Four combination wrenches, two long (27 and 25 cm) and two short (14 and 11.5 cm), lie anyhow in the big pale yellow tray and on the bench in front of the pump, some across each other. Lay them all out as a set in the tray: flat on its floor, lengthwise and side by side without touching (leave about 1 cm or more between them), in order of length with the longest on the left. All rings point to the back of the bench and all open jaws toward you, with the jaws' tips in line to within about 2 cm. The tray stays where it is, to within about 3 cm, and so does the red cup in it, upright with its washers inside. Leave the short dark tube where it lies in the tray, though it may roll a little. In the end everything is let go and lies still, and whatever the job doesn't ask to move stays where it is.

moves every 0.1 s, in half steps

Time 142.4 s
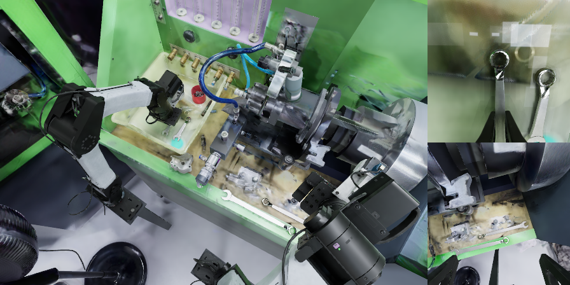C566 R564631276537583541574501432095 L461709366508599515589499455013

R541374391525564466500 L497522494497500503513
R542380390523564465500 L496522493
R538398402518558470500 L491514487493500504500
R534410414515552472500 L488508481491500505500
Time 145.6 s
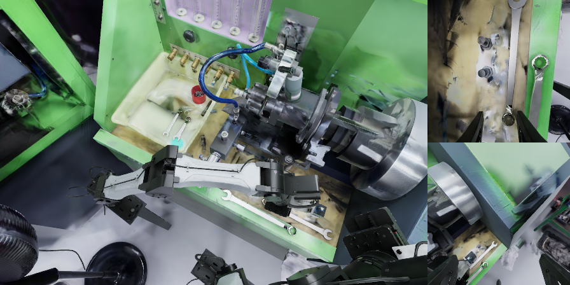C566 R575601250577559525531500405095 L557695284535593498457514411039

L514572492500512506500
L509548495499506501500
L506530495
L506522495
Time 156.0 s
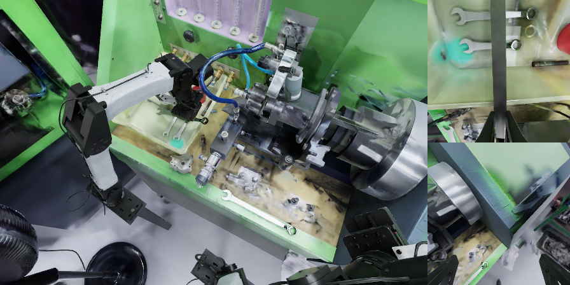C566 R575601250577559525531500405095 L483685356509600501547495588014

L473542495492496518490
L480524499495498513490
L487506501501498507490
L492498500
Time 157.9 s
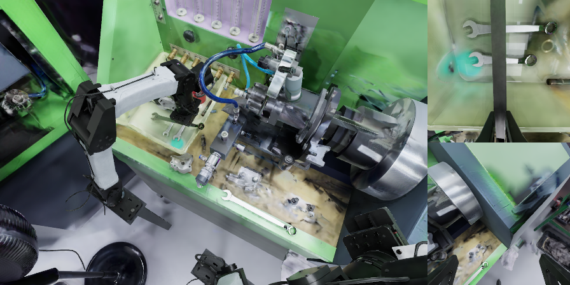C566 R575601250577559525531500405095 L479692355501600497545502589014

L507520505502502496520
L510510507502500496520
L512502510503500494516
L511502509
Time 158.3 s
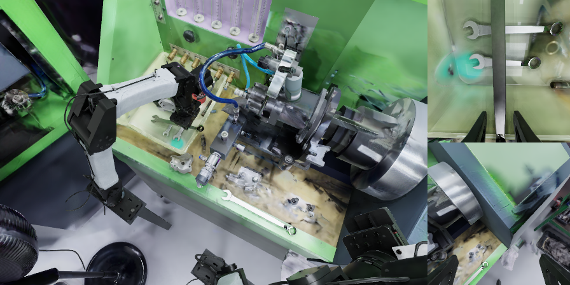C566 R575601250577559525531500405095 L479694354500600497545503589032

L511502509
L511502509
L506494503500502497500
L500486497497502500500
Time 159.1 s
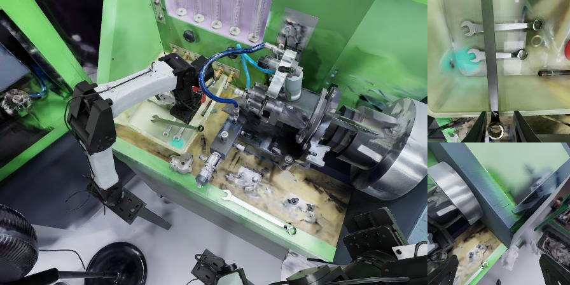C566 R575601250577559525531500405095 L481685356502600499551500586032

L482430501503594506500
L476456503505616509500
L473484506510630510500
L477496510512636510500
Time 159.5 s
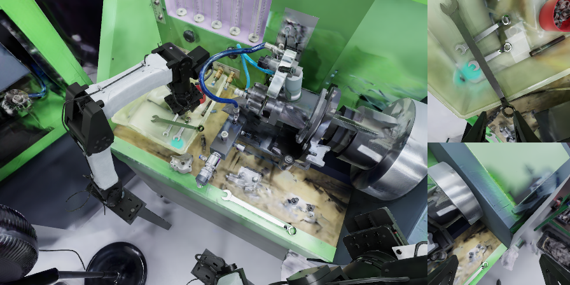C566 R575601250577559525531500405095 L479677357502600502587498549032

L481500512515638508500
L485504516518640505500
L492506518523640501505
L496504520526642498505
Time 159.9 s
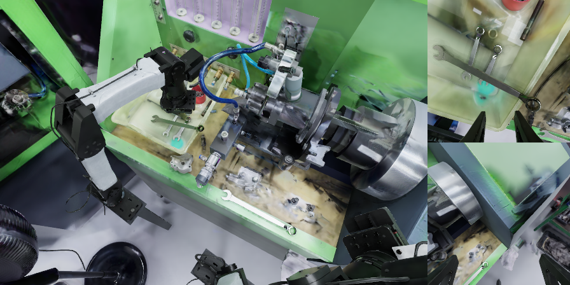C566 R575601250577559525531500405095 L476678356503600506599498485035

L502500520527642491500
L506498519529642487500
L509500516525640483500
L514500509522640480500
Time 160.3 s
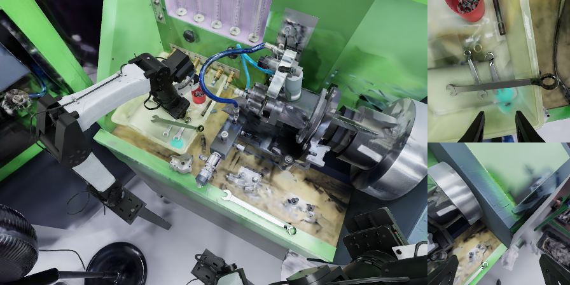C566 R575601250577559525531500405095 L472679356513599511570499429037

L517500506518640475500
L517502501514638471500
L516502499510636469505
L514504495508634468505
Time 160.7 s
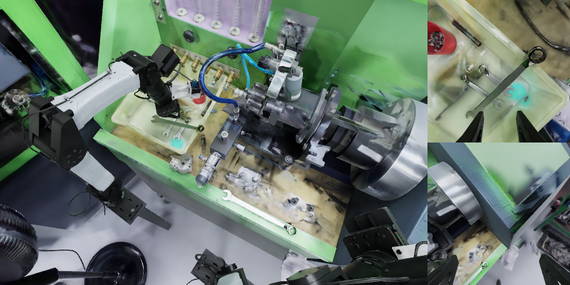C566 R575601250577559525531500405095 L470679358528596503516499401040

L516518496504628469500
L517532501500620470500
L520550506497592476500
L518562505497566479500
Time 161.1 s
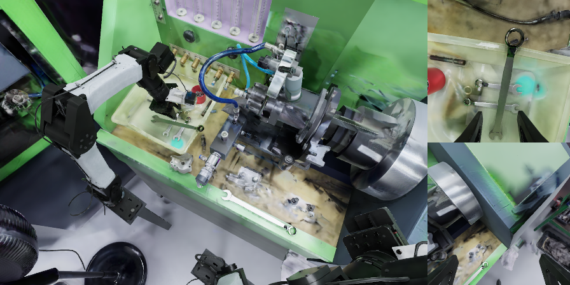C566 R575601250577559525531500405095 L470685359533593487466499406041

L517552498496540484500
L514544495493520487500
L513530493493510490500
L513520496492506491500
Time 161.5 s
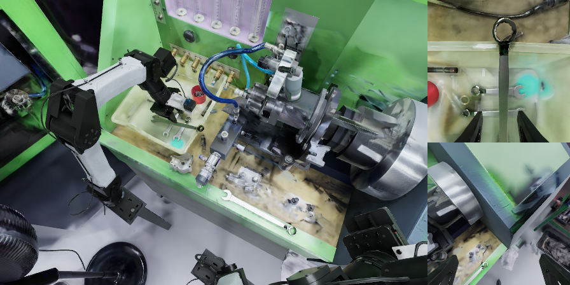C566 R575601250577559525531500405095 L470689359534593483456500410041

L513514496492504491500
L511514498492502491500
L511512498492502491500
L511512498492502491500
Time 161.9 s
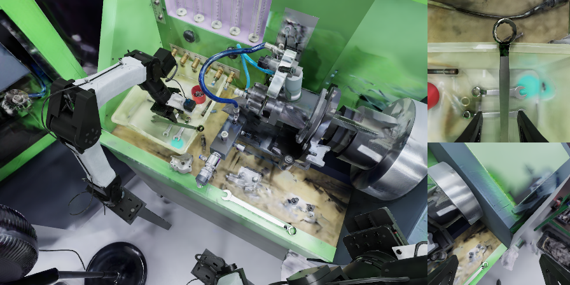C566 R575601250577559525531500405095 L470690359534592483455500411041

L510512496492502494500
L507508496496500496500
L506502497
hold
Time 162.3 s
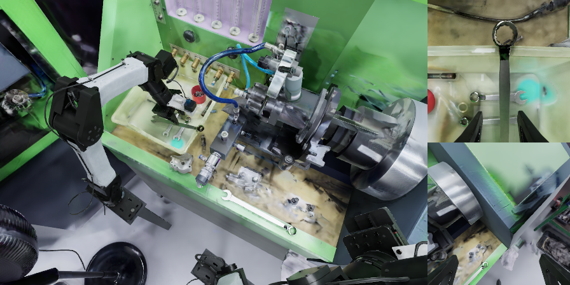C566 R575601250577559525531500405095 L471692358537591480455498411041

hold
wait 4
L493502501
L486508502503496500500
L483520502503494500500
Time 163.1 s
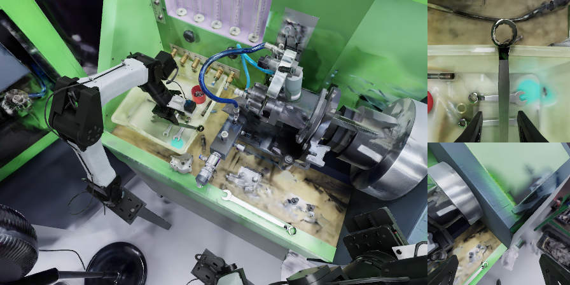C566 R575601250577559525531500405095 L471693358537591479455498411041

L481526504504494499500
L488526508507496499500
L497526511507498499500
L500524511507498499500
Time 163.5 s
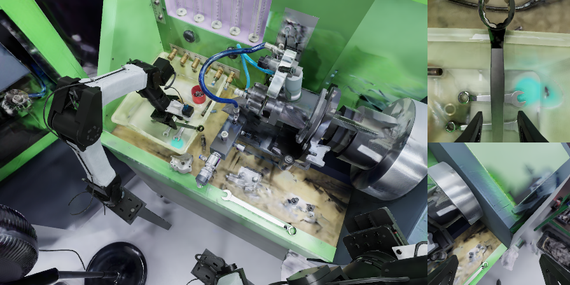C566 R575601250577559525531500405095 L469699357537591480457497410041

L500524511506498497500
L498526507
L497524506501498501500
L497516506501498501460
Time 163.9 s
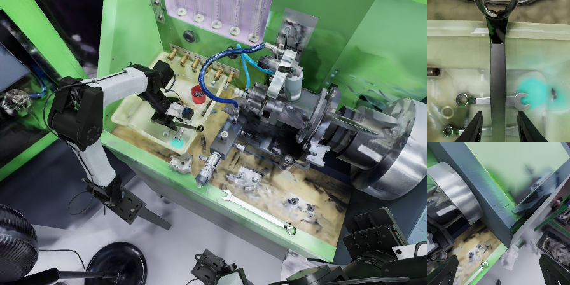C566 R575601250577559525531500405095 L469701357538591481457500410030

L497512506499498501460
L496510504499498501482
L494510500497498503485
L494510500497498503485
L494510500497498503485
L493504495496498504490
L490496493493498504490
L489472491491498505490
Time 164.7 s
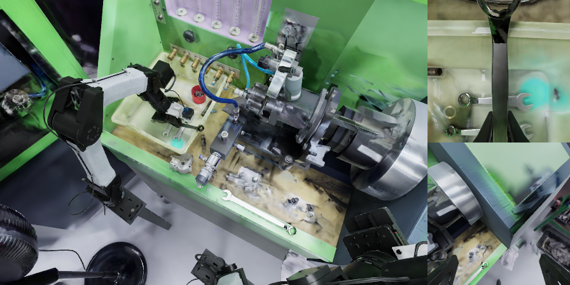C566 R575601250577559525531500405095 L469701357538591482457500410017

L488448490490496507490
L488414505495480510490
L491388522502466511490
L483400549508434517490
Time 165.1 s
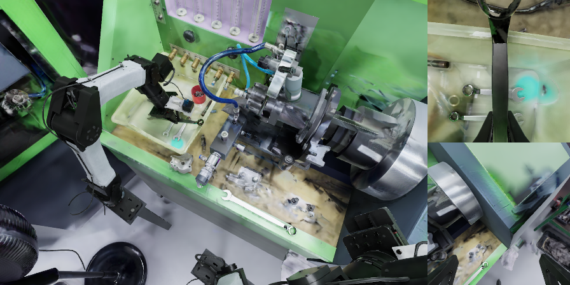C566 R575601250577559525531500405095 L468695358536591480463494407017

L473418568512406522490
L464452579509386527490
L463476589506376530490
L468488598505372528490
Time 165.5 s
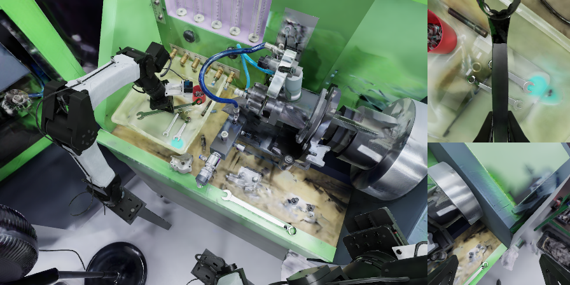C566 R575601250577559525531500405095 L464689366529596496509493401017

L469496605503370527490
L471518601499372525490
L468530595498374524490
L473548582499392520490
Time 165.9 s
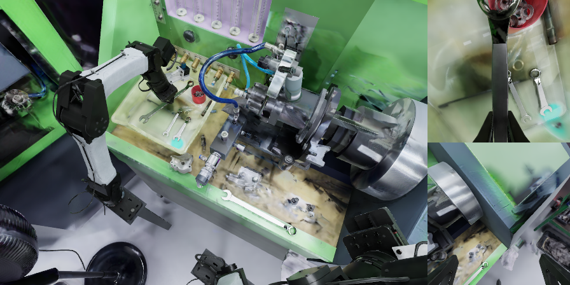C566 R575601250577559525531500405095 L461695380512599503570494428017

L477558573501408516490
L485558552504440510490
L493550542508466506490
L496526531511484503490
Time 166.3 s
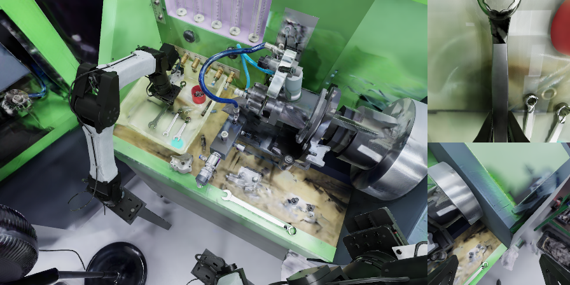C566 R575601250577559525531500405095 L459706385506600501587495451017

L496516520511492503490
L495506515510496505490
L494500514508498506490
L494494517507498505490
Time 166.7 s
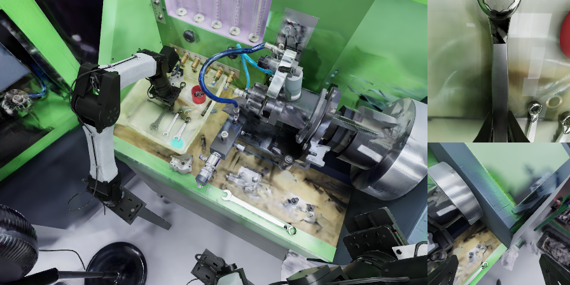C566 R575601250577559525531500405095 L459709385506600502589496454017

L495494515507498505490
L495494515507500505490
L495492515507500505490
L497492514507500505490
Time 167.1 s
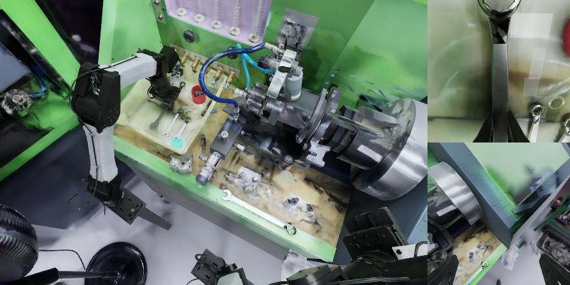C566 R575601250577559525531500405095 L458709386505600503589497454017

L498492513506500503490
L500492511
L503492509
L503494506
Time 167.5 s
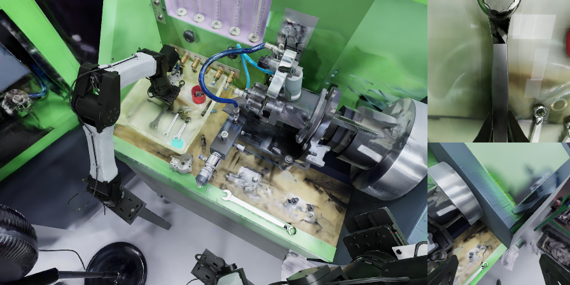C566 R575601250577559525531500405095 L458708387504600505589499454017

L503498503
hold
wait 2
L503510500501500499490
L503520500
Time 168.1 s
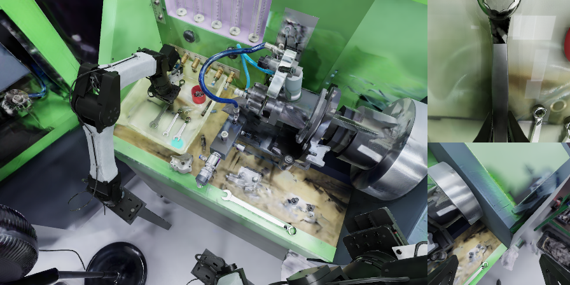C566 R575601250577559525531500405095 L458708388504600506589499454017

L500528497
L498536489
L495534483494500503517
L495526486494500503517
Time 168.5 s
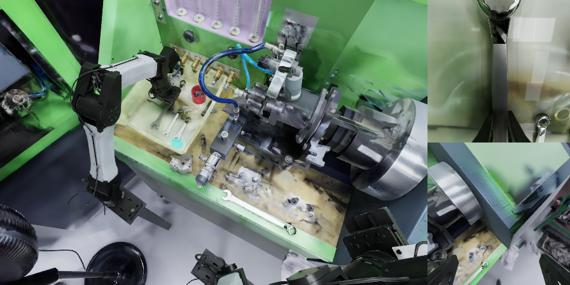C566 R575601250577559525531500405095 L458711388505600507589499454025

L496516487496500501514
L496514487
L495514486
L495514486
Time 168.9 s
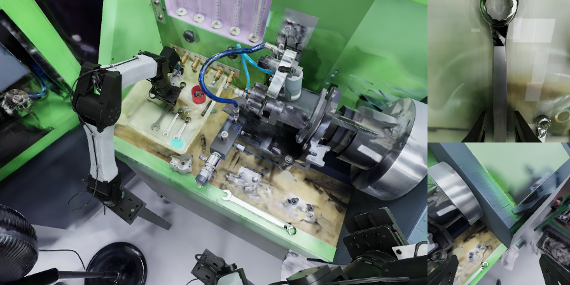C566 R575601250577559525531500405095 L458711389505600508589499454032

L494508481494500503500
L494496481491500503500
L495468483494500503500
L492442480491500503500
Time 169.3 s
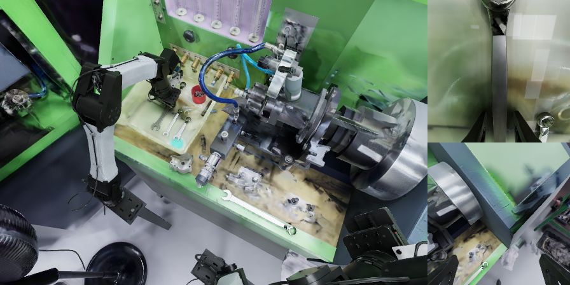C566 R575601250577559525531500405095 L457711386503600504589499454032

L500402473499506501500
L508366468507512499500
L520352433517526495500
L528352403523536492500
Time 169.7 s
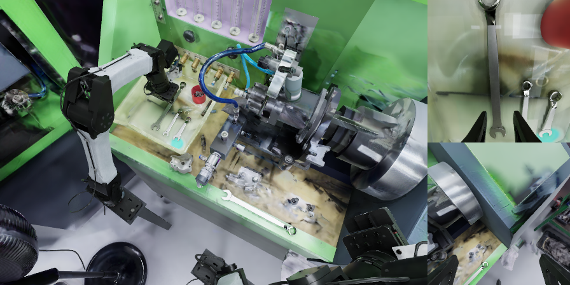C566 R575601250577559525531500405095 L459696381505600508587500450032

L532374367523546492500
L528400351517548495500
L526418348516548496500
L525424351516548494500
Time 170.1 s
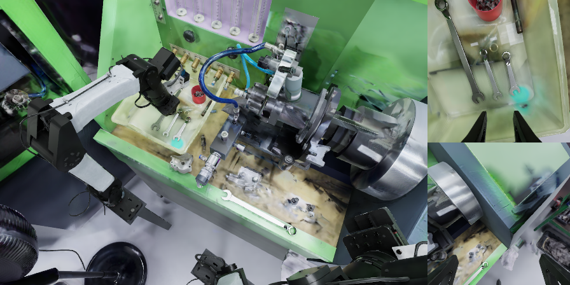C566 R575601250577559525531500405095 L465679358513598517571503430032

L528426354516548494500
L531424357514548492500
L541428361514548492505
L546434362512548495505
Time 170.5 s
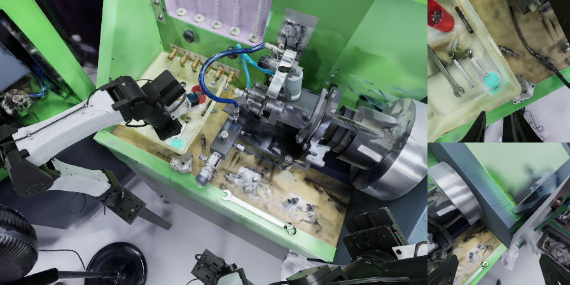C566 R575601250577559525531500405095 L472668337522596519551506414034

L562438369509548495500
L577432380507548493500
L596440389506548492500
L607456392504550496500
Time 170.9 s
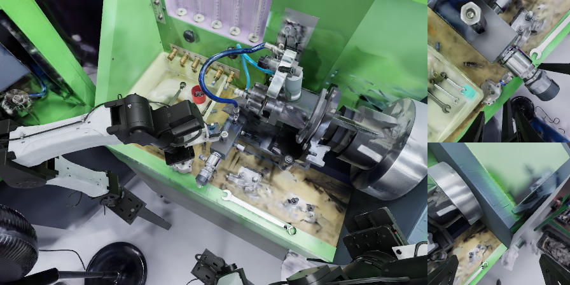C566 R575601250577559525531500405095 L488659312531594513518508402036

L617486400504550499500
L624502404504552499500
L625530414504552499500
L629546421504554499500
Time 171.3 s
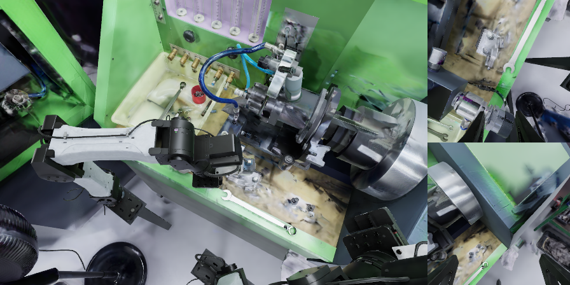C566 R575601250577559525531500405095 L504662298529595507494509401036

L623566430503552503500
L619576434503550509500
L613582439504546516505
L608584443503544521505
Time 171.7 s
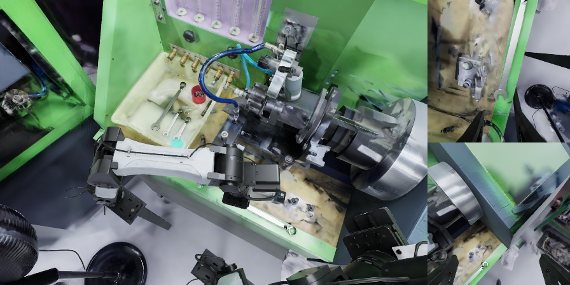C566 R575601250577559525531500405095 L525680287520598503468510406040

L600586449503538521500
L585588457503532521500
L552584468501524516500
L531576477501516510500
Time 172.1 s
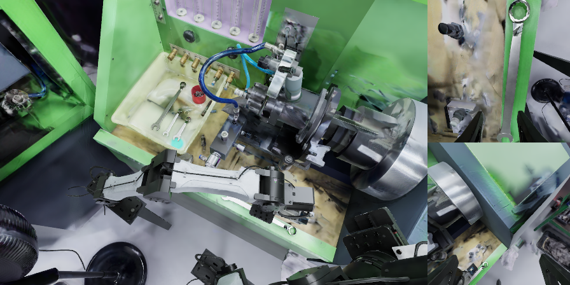C566 R575601250577559525531500405095 L540697281512599503455508411041

L502550487498510507500
L500530489497508503500
L499516490499506501500
L500508492497506500500
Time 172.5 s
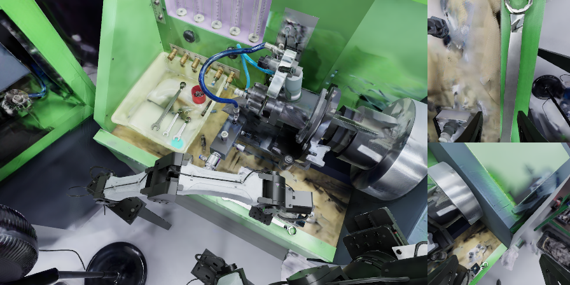C566 R575601250577559525531500405095 L540702281509600504454507412041

L502504490497506500500
L499504490
L499502490
L499504490
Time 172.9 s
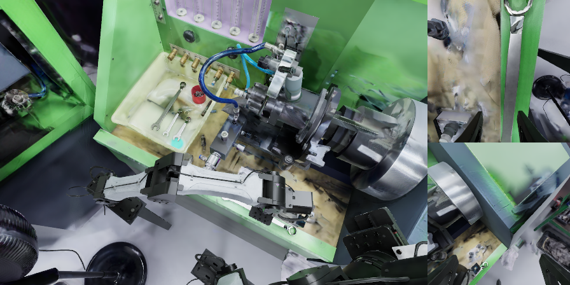C566 R575601250577559525531500405095 L540702281509599503453507412041

L497504491
L499502493
L499502496
hold
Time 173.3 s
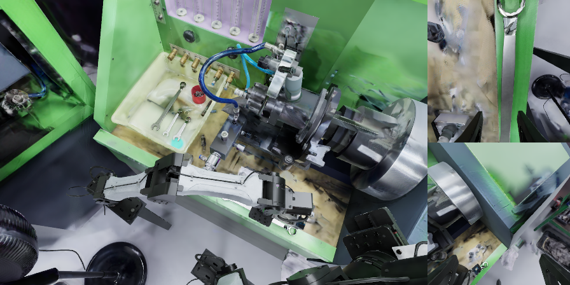C566 R575601250577559525531500405095 L540702280509600502451506413041

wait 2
L502506496
L502512490500498497500
L503524489
L502532487
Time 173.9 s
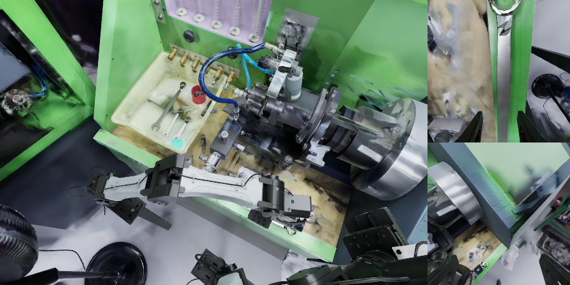C566 R575601250577559525531500405095 L539706279508600502450506413041

L505528493
L507530499
L507528502
L507524502499498496500
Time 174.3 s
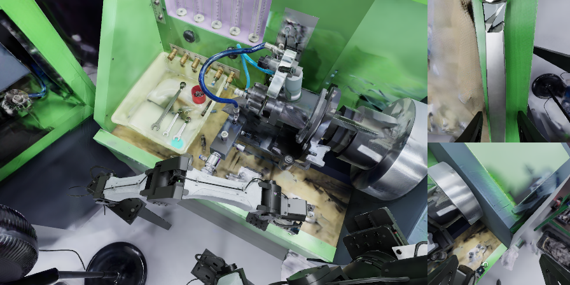C566 R575601250577559525531500405095 L539711278508600502450506414041

L507518502
L501524501500496497500
L501524501501496499460
L503524503500496500460
